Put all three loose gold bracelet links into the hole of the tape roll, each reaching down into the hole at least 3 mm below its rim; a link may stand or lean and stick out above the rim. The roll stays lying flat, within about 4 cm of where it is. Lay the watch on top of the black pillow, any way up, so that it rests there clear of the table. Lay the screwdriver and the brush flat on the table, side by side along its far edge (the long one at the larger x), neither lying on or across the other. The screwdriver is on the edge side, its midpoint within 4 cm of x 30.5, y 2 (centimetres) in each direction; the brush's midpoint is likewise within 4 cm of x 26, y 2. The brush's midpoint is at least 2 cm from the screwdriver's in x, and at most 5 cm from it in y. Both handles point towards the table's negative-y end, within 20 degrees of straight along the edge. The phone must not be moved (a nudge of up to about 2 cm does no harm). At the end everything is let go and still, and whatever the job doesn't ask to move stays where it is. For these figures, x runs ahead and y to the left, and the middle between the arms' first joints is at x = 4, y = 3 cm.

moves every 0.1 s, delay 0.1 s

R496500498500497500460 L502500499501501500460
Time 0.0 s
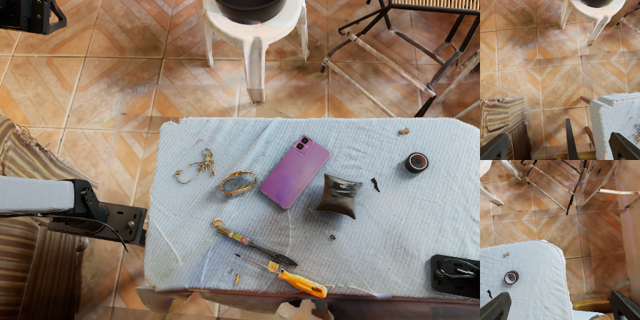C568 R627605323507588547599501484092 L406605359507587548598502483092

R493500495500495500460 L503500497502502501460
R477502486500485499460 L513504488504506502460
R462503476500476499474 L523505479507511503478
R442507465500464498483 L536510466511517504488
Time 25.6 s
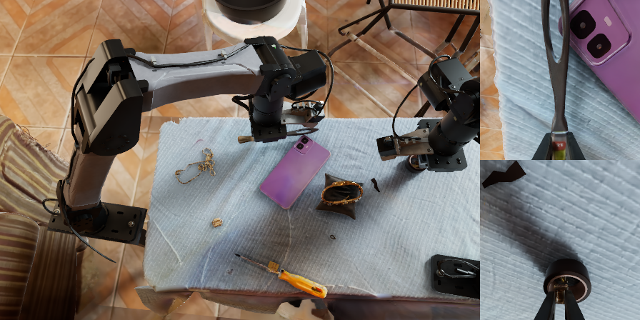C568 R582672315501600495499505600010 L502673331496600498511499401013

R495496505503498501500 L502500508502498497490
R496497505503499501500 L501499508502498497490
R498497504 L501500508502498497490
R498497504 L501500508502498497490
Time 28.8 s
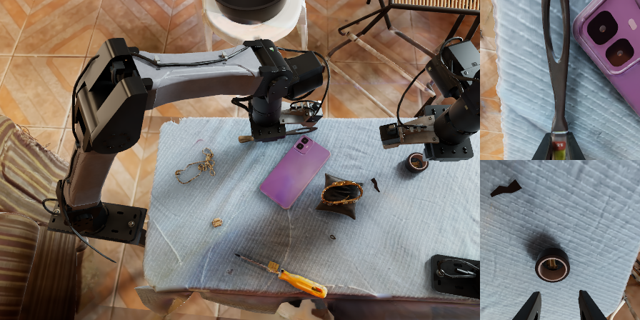C568 R580660319498600505499495600036 L502676333498600499512499401013

R475490456494513500500 L501506502
R466501446492518500500 L501506502
R455504437493521501500 L501505502
R453506431492523500500 L501505502
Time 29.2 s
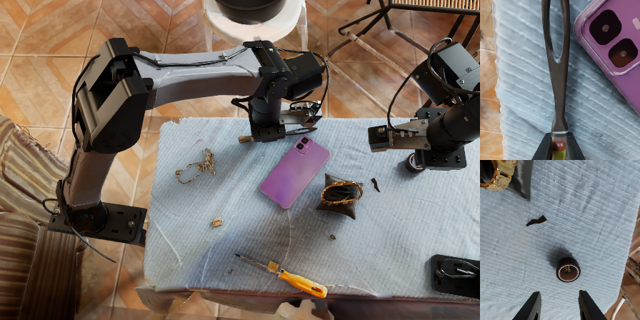C568 R568652309495600507504493600036 L502677333498600499512499401013

R452507429492525500500 L501504502
R453507431492526499500 L501504501
R453506434493527498500 L500503501
R451504437493527498500 L499503501
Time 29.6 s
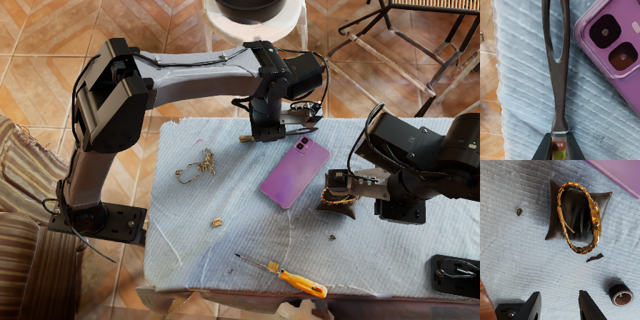C568 R551652289492600504513497599036 L503677334499600499510500401013

R447502440494526498500 L499503500
R447501441495524498500 L499503500
R451504446496521497500 L499503500
R456507451496519497500 L499503500
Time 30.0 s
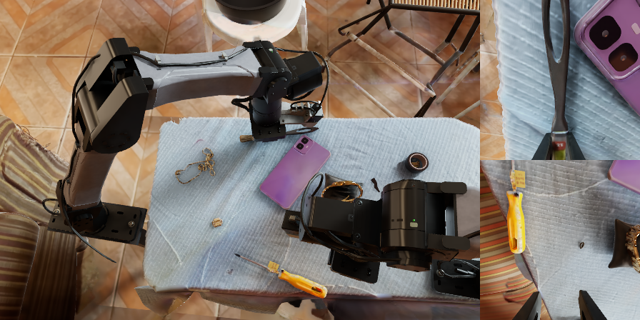C568 R530651266491600501529502596036 L503677334499600500510500401013

R470522465497515495500 L499503500
R480535477498511493500 L499503499
R493547489499508492500 L499503499
R496552495499505493500 L499503499
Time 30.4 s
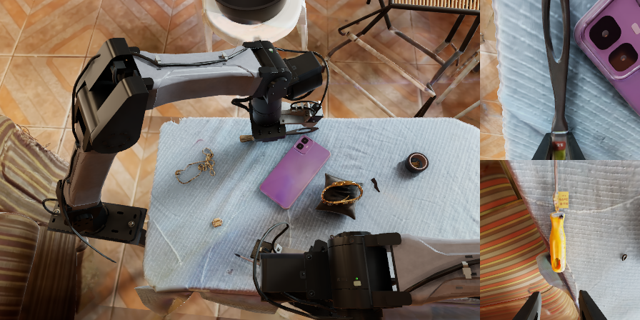C568 R520656255496600499539502592036 L503677334499600500510500401013

R500543497500503495500 L499503499
R505535498500502495500 L499503500
R504523498500502497500 L499502499
R503517498 L500502499
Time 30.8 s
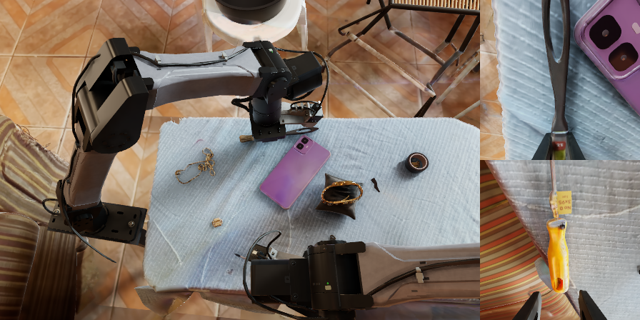C568 R520665254500600499541501591036 L503677334499600500510500401013

R503515498 L500502499
R504515498500501497500 L500502500
R505515498500501497500
R505515498500501496500
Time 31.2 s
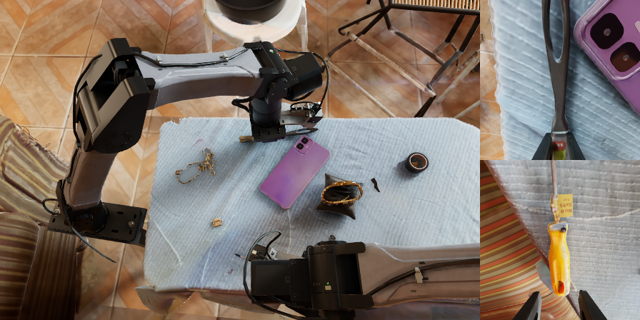C568 R519666254499600499541501591036 L503678334499600499510500401013

R505513499500501496500
R502509499
R501504500
hold
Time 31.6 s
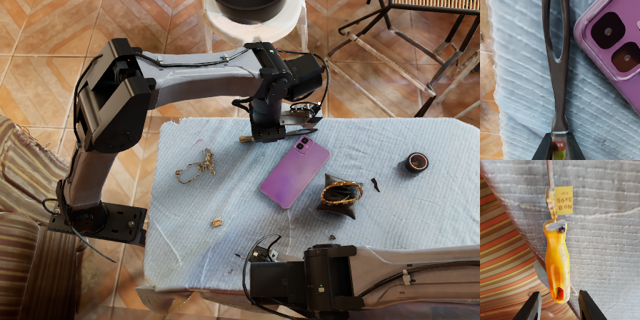C568 R520669254502600499542500591036 L503678334498600499510499401013

R501500500
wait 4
R500503499499500501506 L500499500500500500520
R498506499499499501506 L499499499500500500521
R498510498 L498490499500500500516
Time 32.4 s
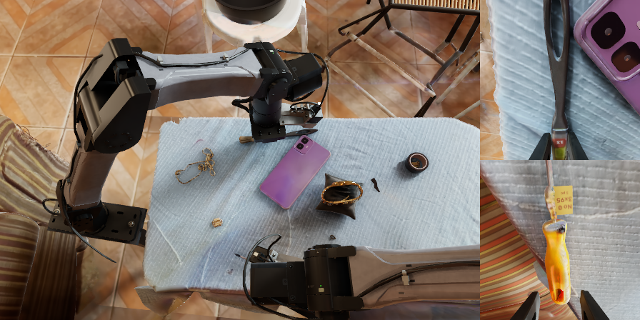C568 R521670254502600499542500591040 L503678334498600499510499401024

R495512497 L497480498
R497514497 L496446498501500498500
R497514497 L496413498502500495500
R497511498 L493402502503500493500
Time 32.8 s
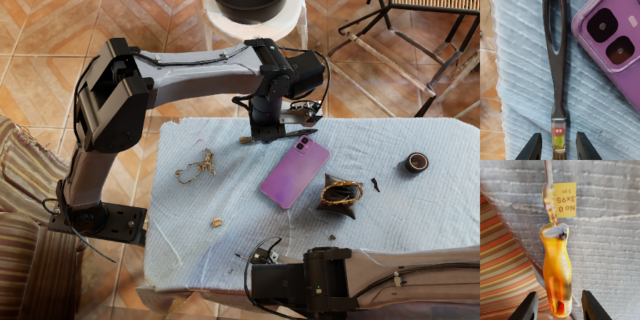C568 R521674253502600499542499591041 L503674334497600499510499401033

R497509498 L486403504504500493500
R497506498 L466434513503497496500
R498504499 L451464522502496499500
R497502499 L433485531500493501500
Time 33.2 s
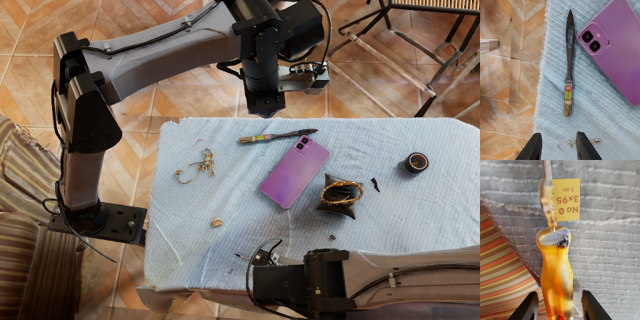C568 R521676253502600499542500591041 L501650338506600503513502401033

R498501499 L425493536500492501500
R498501499 L434503533500493501500
R499501499 L448511529500495501500
L470512518500499500500
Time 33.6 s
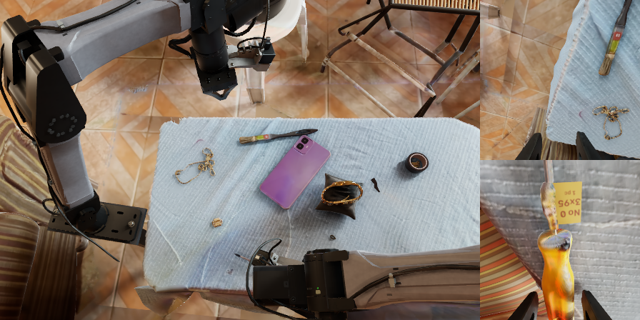C568 R521677253501600499542500591041 L479651349499600500525500403033

L483510509500501500500
L494503504502502498500
L498500501502502498500
L499498500502502498500
